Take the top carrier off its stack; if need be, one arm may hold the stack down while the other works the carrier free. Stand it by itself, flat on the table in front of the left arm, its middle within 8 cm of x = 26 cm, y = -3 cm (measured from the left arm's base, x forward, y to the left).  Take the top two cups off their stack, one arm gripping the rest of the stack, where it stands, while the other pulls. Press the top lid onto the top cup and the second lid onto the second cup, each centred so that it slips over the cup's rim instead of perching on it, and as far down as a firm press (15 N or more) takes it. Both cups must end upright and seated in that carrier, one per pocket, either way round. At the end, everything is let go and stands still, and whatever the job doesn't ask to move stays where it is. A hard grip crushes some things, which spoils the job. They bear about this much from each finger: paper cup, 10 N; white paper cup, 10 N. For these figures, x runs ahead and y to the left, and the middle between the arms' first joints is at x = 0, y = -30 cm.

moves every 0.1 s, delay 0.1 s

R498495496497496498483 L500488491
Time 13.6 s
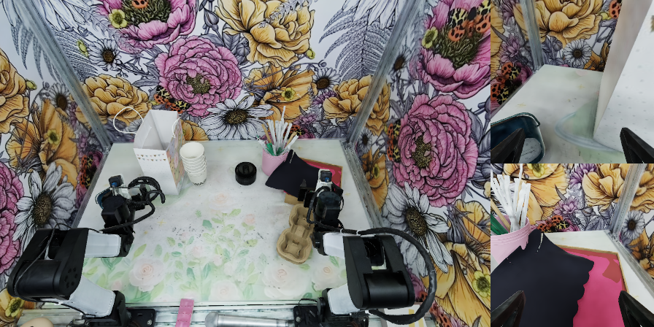C549 R568686389513523596599498487094 L398690388476520595597499525095

R495491491494491497483 L500476483499501500500
R493485488492487496491 L499465475
R492481487492485495500 L498463473495505500500
R489485487489483494500 L496475473487508501500
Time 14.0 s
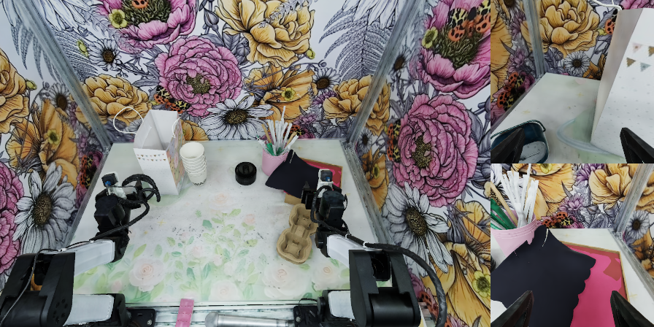C549 R567683386507527596600495494078 L398678384476515596597497525095

R487493486487483494500 L496486477482511501500
R486496482485481493500 L499485480479516501500
R484496477484478493500 L500487480476520501500
R483497473483476492500 L501486478474523501500
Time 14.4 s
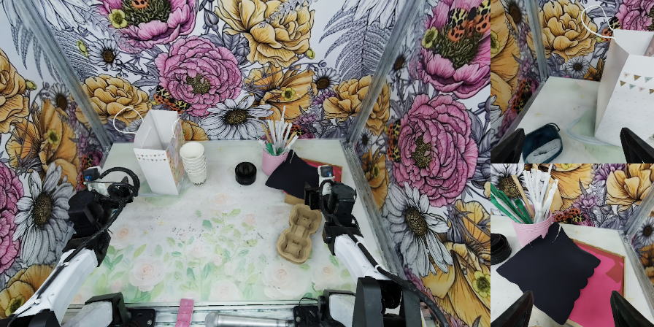C549 R565679383495536593599489510078 L393666377481522596598501519095

R481498470483475492500 L505485477474525500500
R480503467482474492500 L509485475474527500500
R479507464481474493500 L510487473474527499500
R479509462482474493500 L511487472474527498500
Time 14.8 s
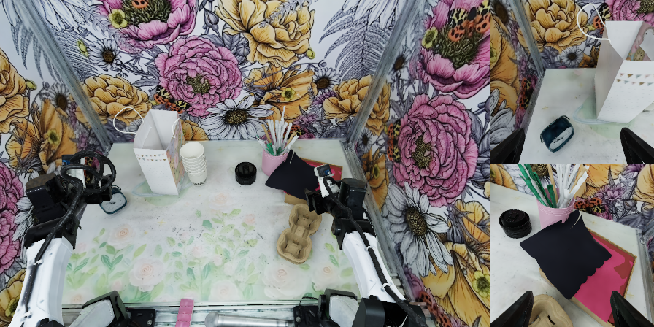C549 R562676377479550584593484532078 L388654373495540591600507502095

R479508460483474493500 L511485470475527497500
R479508459483474493500 L515493474482522496500
R480506459483474493500 L519503478488516496500
R480508460483474493500 L522512482492511495500
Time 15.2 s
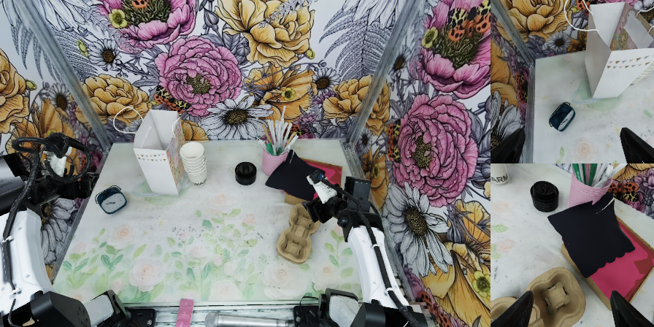C549 R557678368467565568582484555078 L385647368510557582598507483095

R481512459482474494500 L516507488495507496500
R481516461482475494500 L512502493498505497500
R483516465483476495500 L509499495499504497500
R485512472487481497500 L509498496500503497500
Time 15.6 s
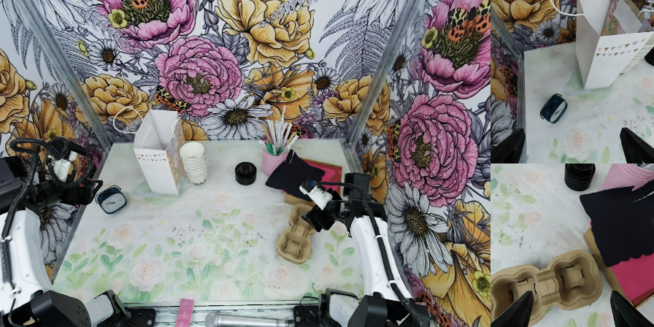C549 R554682359460578549567488573078 L387650366515561578598504479095

R488511479490484498500 L508498496500503497500
R490509484493487499500 L508498496500503498500
R491508488494489499500 L508498496500503498500
R492507491495491499500 L508498496500503498500
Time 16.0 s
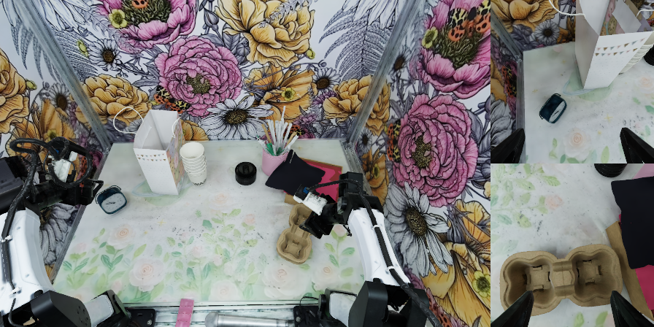C549 R551686355457583535555494583078 L388650365515561578598504478095

R493505492495492499500 L507498496500503498500
R495506493495493499500 L507498496500503498500
R496506493495493499500 L508498496500503497500
R496504493496494499500 L508498497500503497500
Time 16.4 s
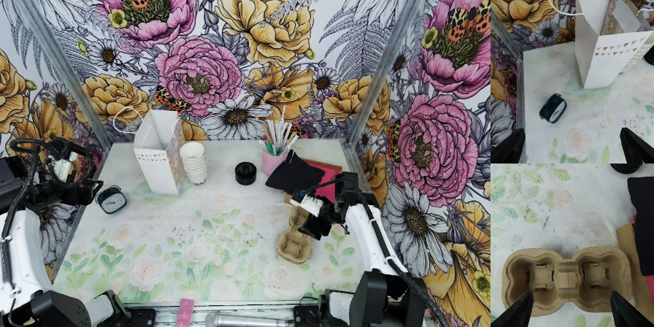C549 R550689354456585529549496587078 L388650365515561578597504478095

R497501493497496499500 L508498497500503497500
R497498494498497499500 L508498497500503498500
R498498494497498500500 L508498496500503498500
R498498494 L507498496500503498500
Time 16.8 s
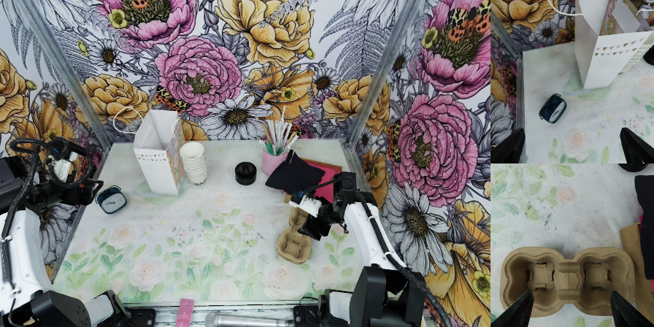C549 R549690354456586527547496588078 L388650365515561578597504478095

R498497494 L507498496500502497500
R498498494 L507498496500502497500
R498497495 L508498497500503497500
R498498495 L508498497500503497500
R498498495 L508498497500503497500
R498498494 L507498496500502497500
R498497494 L507498496500502498500
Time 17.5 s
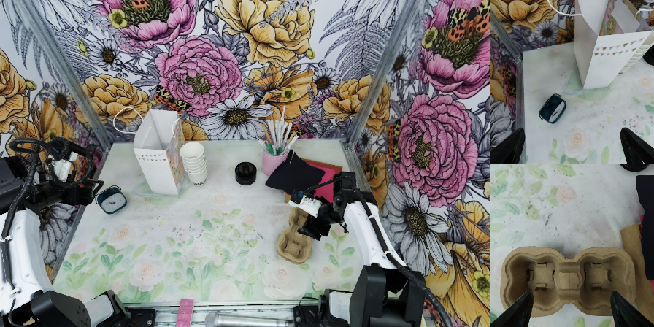C549 R549690354456586526546497589078 L388650365516561578597504477095

R498498495 L506498497
R498497495 L506498497
R498497495 L505498497
R498497495 L505498497
R498498494 L505498497
R498498494 L505498497
R498498495 L504498497
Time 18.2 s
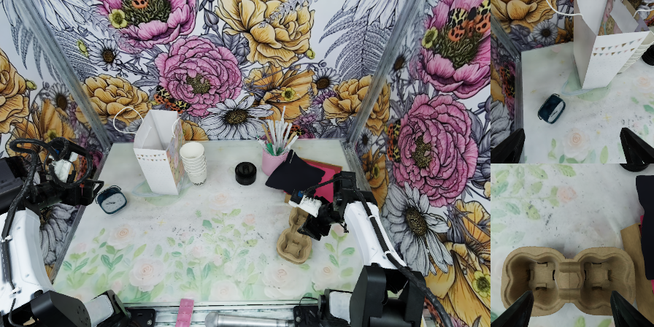C549 R549690354456586526546497589078 L388650365516561578597503477095

R498498495 L504498497
R498498496 L504498497
R498499496 L504497497
R498499496 L504497497
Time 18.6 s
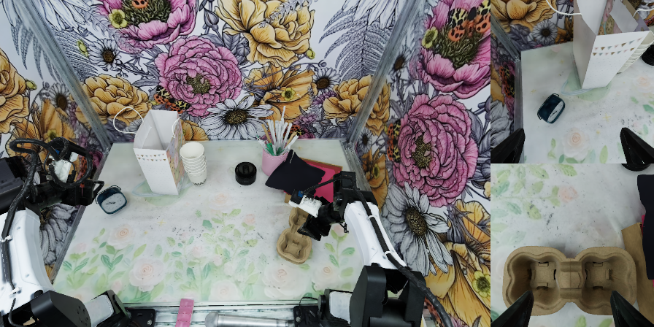C549 R549690354456586526546497589078 L388650365517561578597503477095

R498499496 L504497498
R498499496 L503497498
R498499496 L503497498
R498499497 L502497498
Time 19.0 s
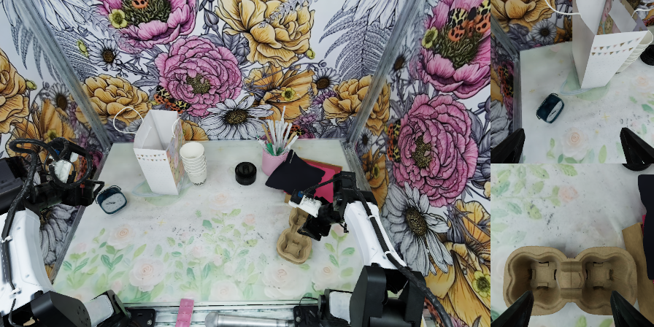C549 R549690353456586525546498589078 L389650365517561577597502477095

R499498498 L502497499
L502498499
L503497499
L502498499
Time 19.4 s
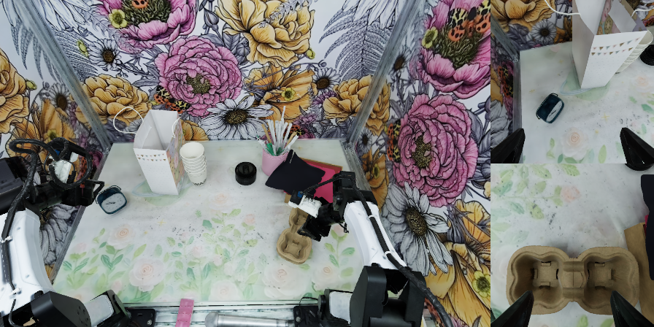C549 R549690353455586524545498589078 L389650365517561577597502477095

L502498499
R499511502 L502498499
R499521504 L502498499
R498532504 L502498499
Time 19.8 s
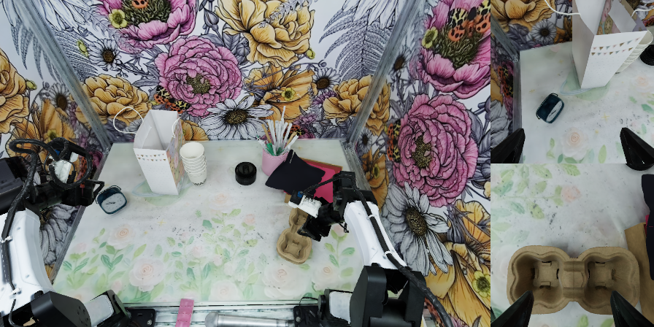C549 R549691353455586524545499589078 L389650365517561577597502477095

R497536504 L502498499
R498527505 L502498499
R498522507503501500500
R498519506503502500500
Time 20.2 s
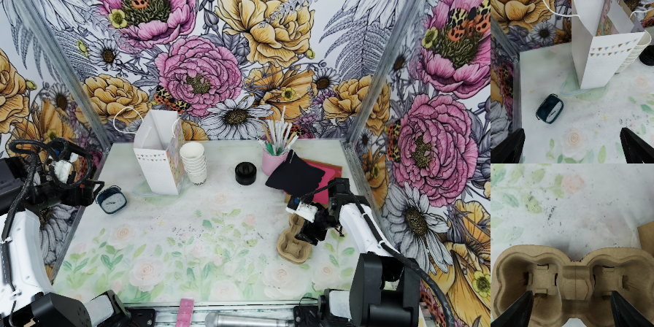C549 R548699353455587522544500590078 L389649365518560578597502476095

R497520504
R498519503
R499517503
R499514502
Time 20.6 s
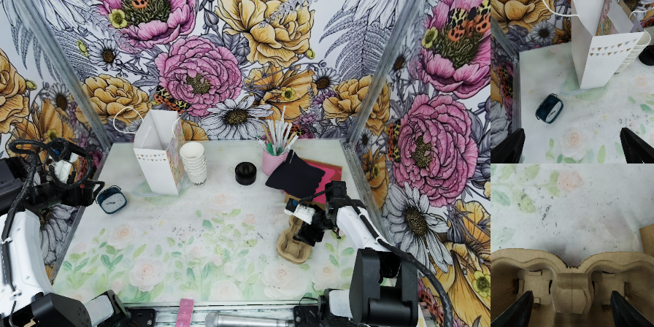C549 R547704355455586524544499590078 L389649364518560578597502476095

R499513501
R499514500
R499515499
R499514498
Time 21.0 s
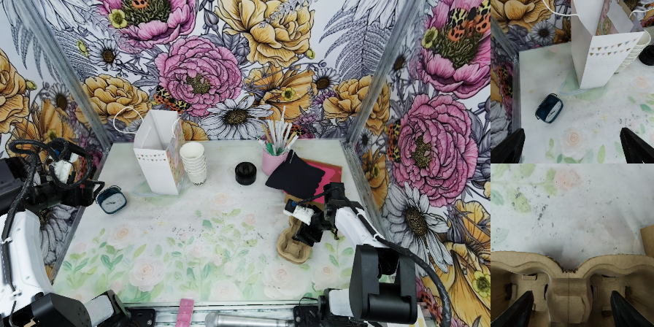C549 R547706355455586524544498590078 L389649364518560578597502476095

R499510498
R500508498
R500507498
R500507497
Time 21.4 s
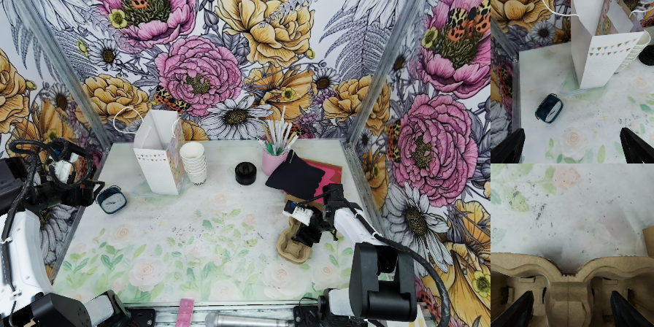C549 R546708356455586525544497590078 L389649364518560578597502476095

R500508496
R500508496
R500508496
R500507496
R500507496
R500506497
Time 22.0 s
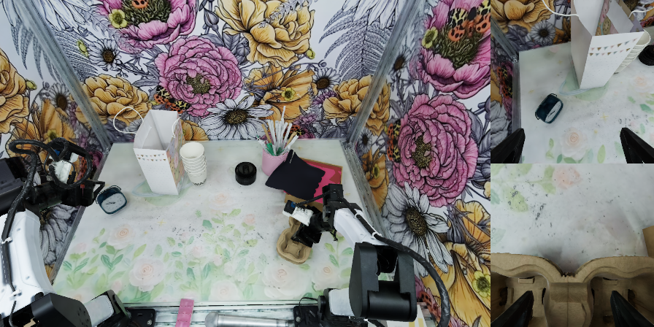C549 R546708356455586525545497589078 L389649364518560578597502476095

R501505498
R501505497
R501505497
R500504497
R501504498
R501504498
R500504498
R500504498
R501504498
R501504498
R500504498
R501504498
R501504498
R500504498
R500504498
R501504498499501500460
R501504498499501500460
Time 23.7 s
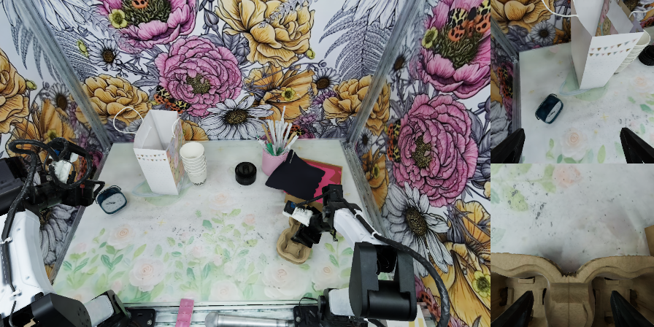C549 R546708356455586525545498589069 L389649364518560578597502476095

R500504498499501500466
R500504498499501500485
R501504498499501500487
R501504498499501500487
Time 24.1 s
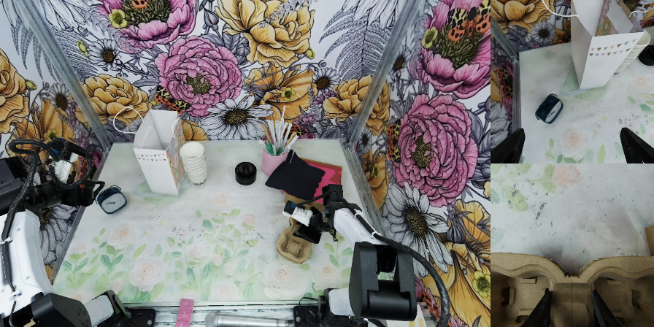C549 R546708356455586525545498589039 L389649364518560578597502476095

R500504498499501500487
R501504498
R501504498
R501504498
R500504498
R501489497
R501474497
R496457497
R492445499
R478454496500503500490
R468468492497504500490
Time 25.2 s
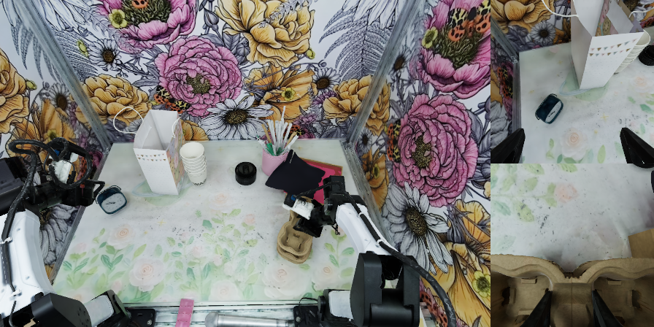C549 R545697357455585526544496589039 L389649364518560578597502476095

R461480490496506501490
R475486496497507501490
R476489502500509501490
R471491507502509501490
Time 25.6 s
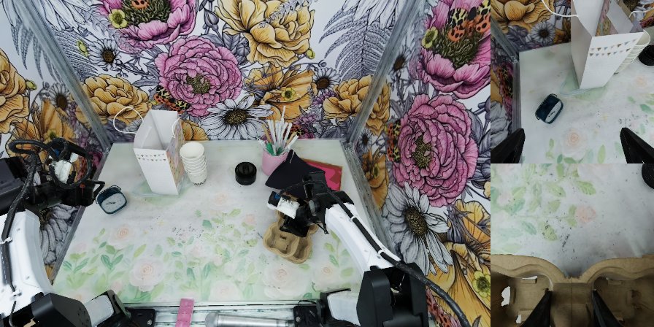C549 R533692353455587521544501590039 L389649364518560578597502476095

R461493508503508501490
R469493509504508501490
R470495512503509501490
R467497513503510501490
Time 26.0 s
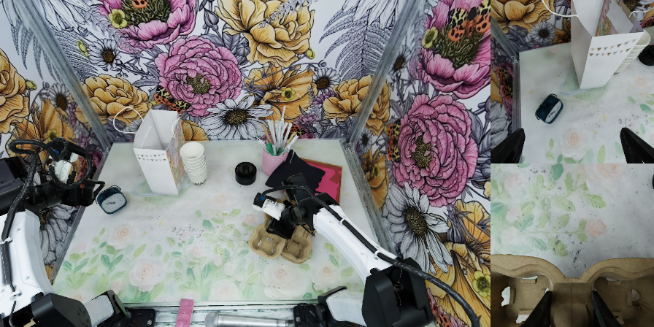C549 R522692351456587521546501589039 L389649364518560578597502476095

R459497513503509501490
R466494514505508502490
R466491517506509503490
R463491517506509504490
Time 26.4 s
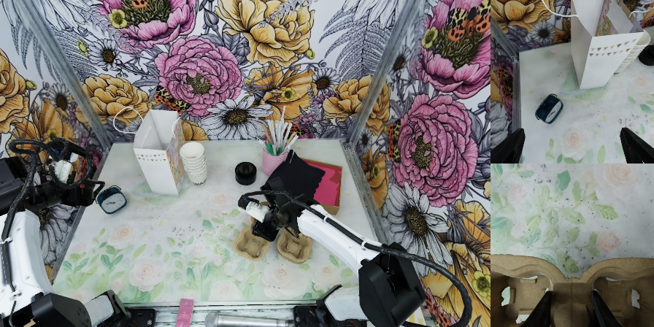C549 R511695351458589521549502587036 L389649364518560578597502476095

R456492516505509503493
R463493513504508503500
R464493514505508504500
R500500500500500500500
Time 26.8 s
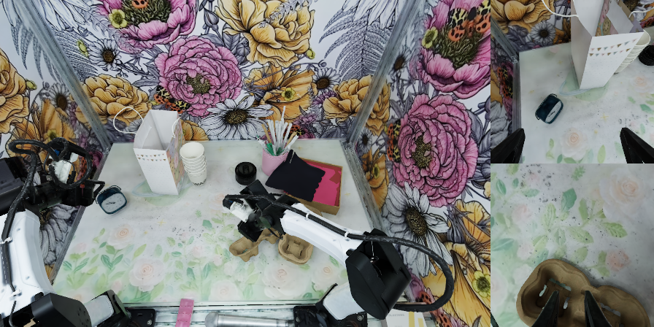C549 R499696351459589523552502586026 L389649364518560578597502476095

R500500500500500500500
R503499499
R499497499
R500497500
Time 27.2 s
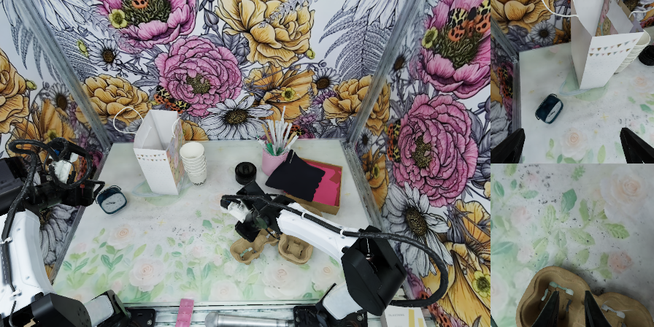C549 R498697351461589522553502585026 L389649364518560578597502476095

R500497501
R507498501498506497540
R513500502495511494540
R519501503493516491533
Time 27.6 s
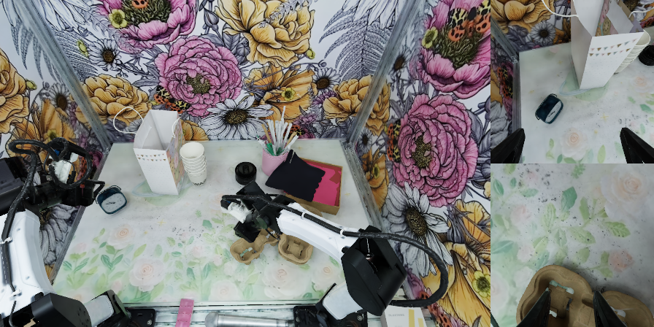C549 R499697350462590521554503584054 L389649364518560578597502476095

R521500506492519489512
R522501505492519489507
R521501505492519489500
R521501504494517490500
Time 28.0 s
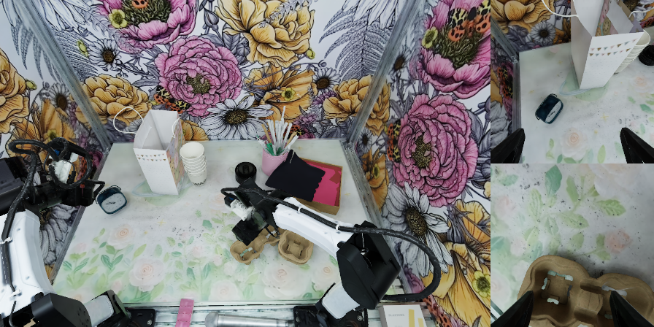C549 R503698350474595518566504575077 L389649364518560578597502476095

R515500504496512493500
R514499504497510494500
R513499505497510494500
R513498506497511494500
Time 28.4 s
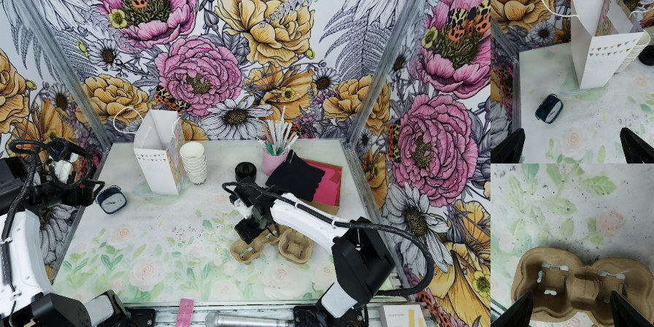C549 R508699350483598514574503568077 L389649364518560578597502476095

R513499505497511494500
R512498505498510494500
R509498504499507496500
R506497505500505497500
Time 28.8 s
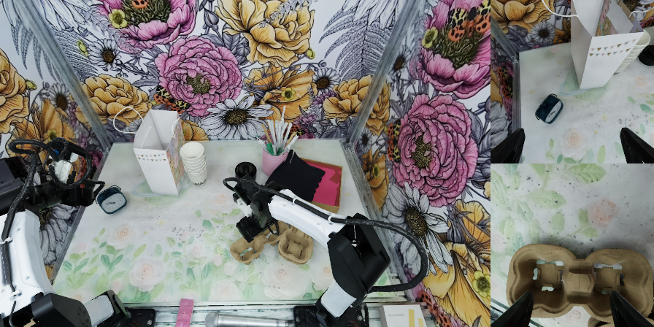C549 R510700350489599511579502561077 L389649364518560578597502476095

R505497505501503498500
R503497506502503499500
R503497506502502499500
R503497506502502499500
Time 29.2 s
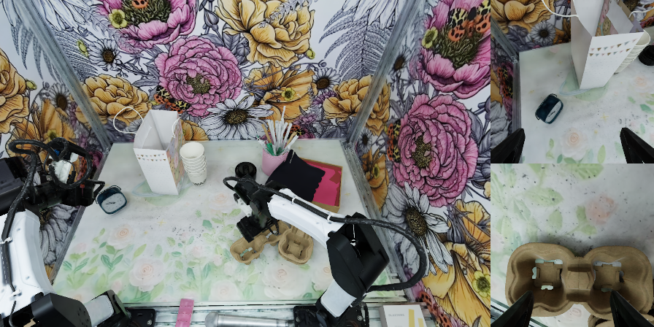C549 R511700350490599510580502560077 L389649364518560578597502476095

R503497505502502499500
R503497505502502499500
R503497505
R503497505
R503497505
R503497505
R502497504
R500497503
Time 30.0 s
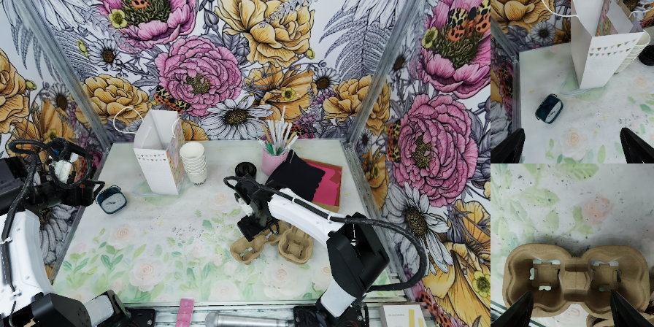C549 R511700351491599511581501559077 L389649364518560578597502476095

R500498502
R499498502
hold
hold
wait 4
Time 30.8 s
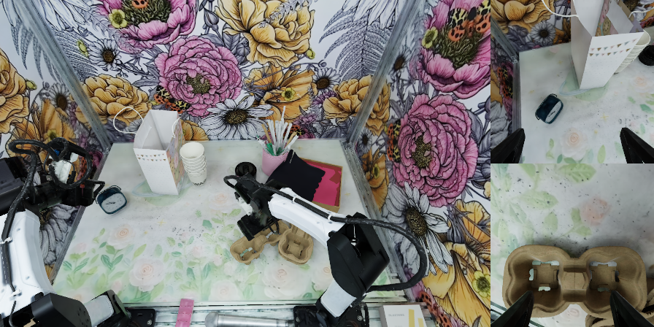C549 R511699352491599512581500559077 L389649364518560578597502476095

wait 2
R503514499498501498500
R505525498497501497500
R506533497496501497500
R506528496497500498500
R504524497
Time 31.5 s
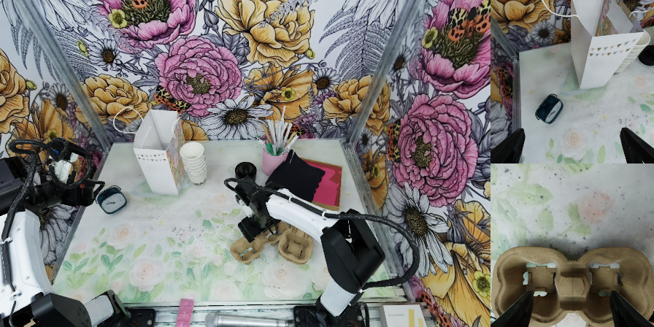C549 R513705351494599509582500558077 L389649364518560578597502476095

R502520498
R502521497
R502520496
R501517497
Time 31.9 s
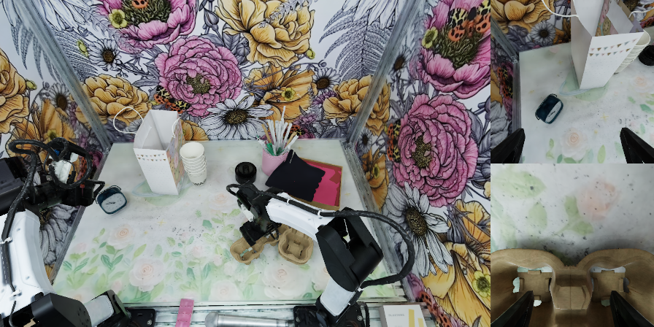C549 R514710351494599509582500557077 L389649364518560578597502476095

R501514497
R501514497
R502514496
R502516495
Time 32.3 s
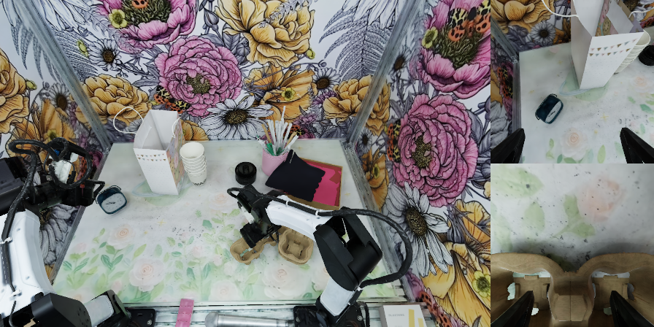C549 R514713351494599509582500558077 L389649364518560578597502476095

R502514495
R502511496
R501508496
R501507496
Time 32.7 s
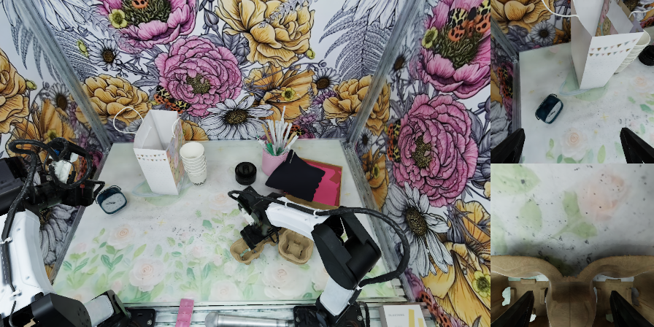C549 R514715350494599510582500558077 L389649364518560578597502476095

R502507495
R502507495
R502507495
R502507495
R502507495
R502507495
R502506495
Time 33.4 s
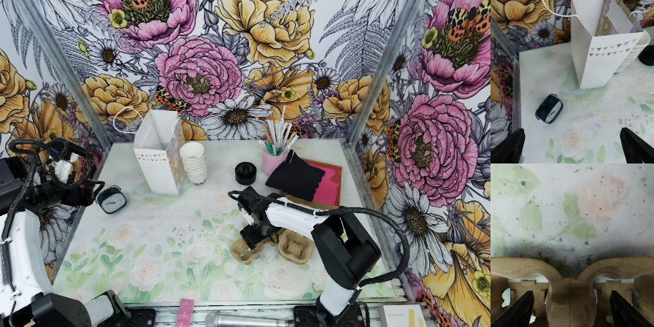C549 R514715350494599510582500558077 L389649364518560578597502476095

R501504497
hold
hold
hold
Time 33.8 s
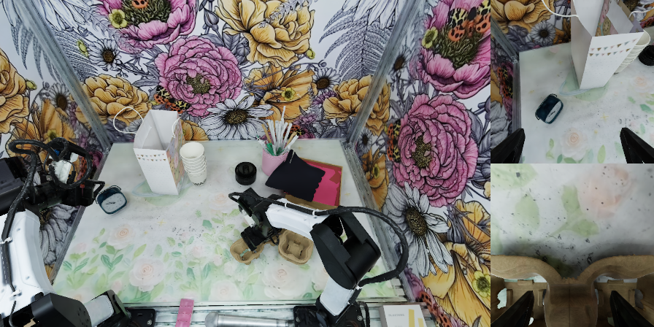C549 R514716350494599509582500558077 L389649364518560578597502476095

hold
R500501498500500500460
R500501498500500500460
R500501499500500500466
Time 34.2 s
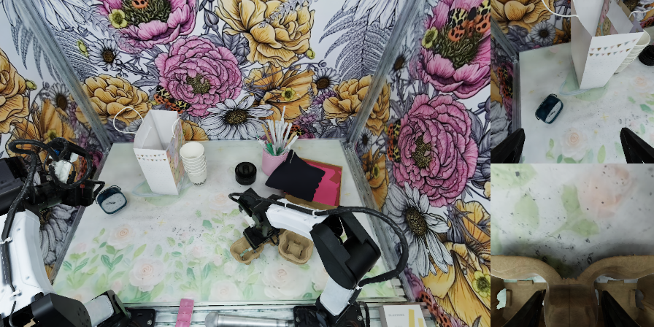C549 R515717350494599509582500558052 L389649364518560578597502476095

R500500499500500500481
R500500499500500500482
R500500499500500500482
R496499502
R493498503
R491497505
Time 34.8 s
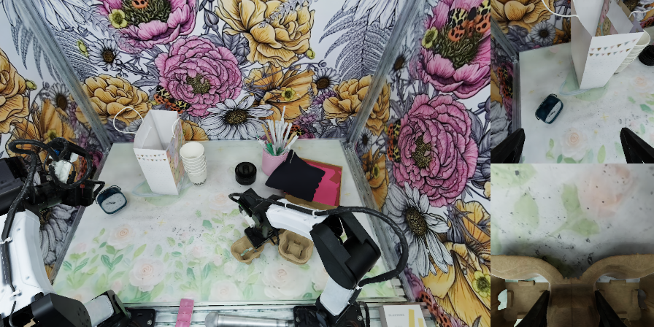C549 R515717349494599509582500558044 L389649364518560578597502476095

R491496505
R490496506
R489495506
R488494507
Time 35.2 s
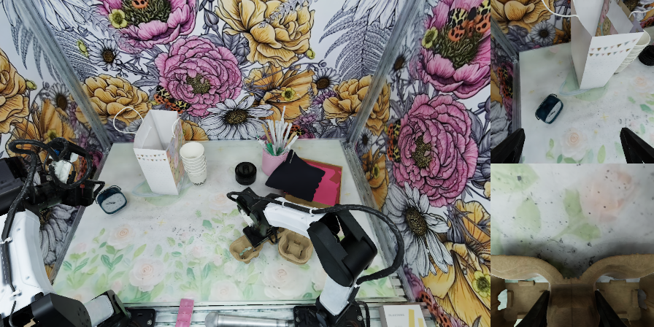C549 R513717350495600508582499558044 L389649364518560578597502476095

R487493506
R490493505
R492493504
R495494503
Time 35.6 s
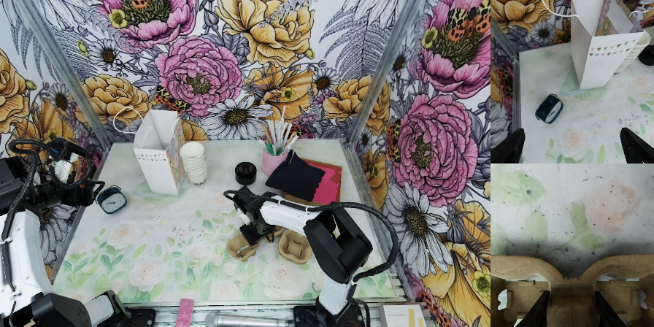C549 R511716352494599509581499558044 L389649364518560578597502476095

R495494503
R495494503
R495494503
R495494503
R495494503
R496495502
R499498500
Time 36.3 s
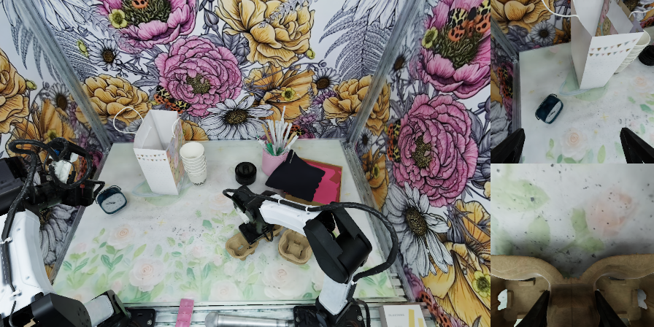C549 R510715352494599509582500558044 L389649364518560578597502476095

hold
hold
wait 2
R481485500504498503490
R461471501507497506490
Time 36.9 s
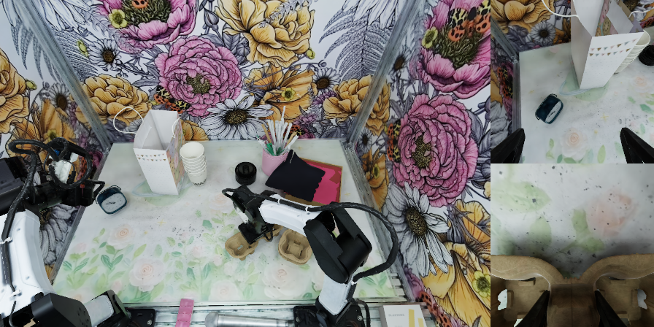C549 R509715352494599509582500557044 L389649364518560578597502476095

R450466502509496508490
R452470505509497508490
R461479504508499506490
R476489504505501503490
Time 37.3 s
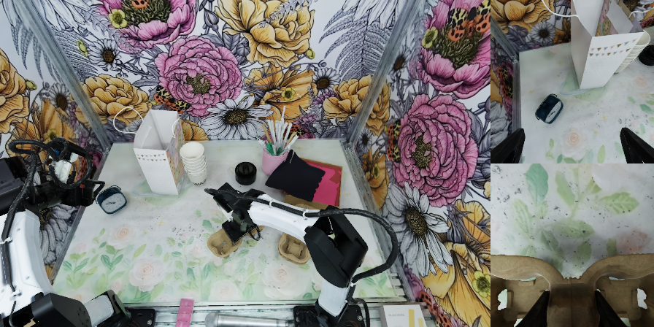C549 R494705352485597516578502563044 L389649364518560578597502476095

R472495504505500503490
R466497506506500504490
R457496508507499505490
R465496508507500505490
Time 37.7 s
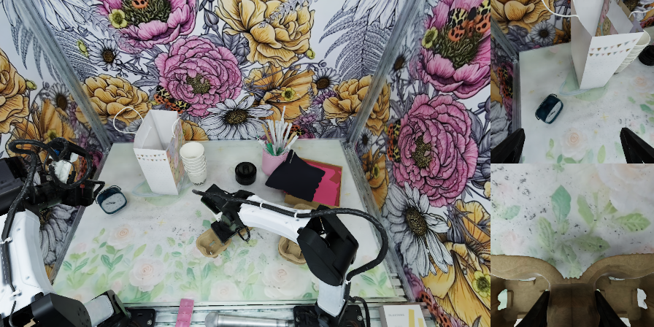C549 R484704351482597519577502564044 L389649364518560578597502476095

R464495510508500506490
R462496511508501506490
R453496511509500507490
R461496509507500506490
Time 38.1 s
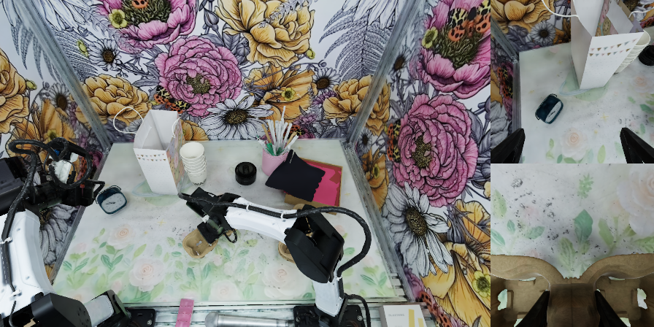C549 R473704352478595523575502566044 L389649364518560578597502476095

R462496509507500506490
R461495511508500506490
R454495512509500507490
R462497509508500506490
